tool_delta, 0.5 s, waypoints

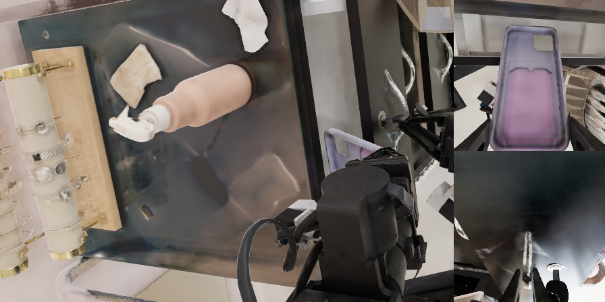R -206 790 -279, -99 16 -1, -16 -99 1, 11. L -178 634 -302, -22 97 8, -23 -13 96, 78. Camera 1543, -49 79 -38, 85 53 0

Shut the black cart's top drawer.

R500500500500500500489 L544498562506497505489
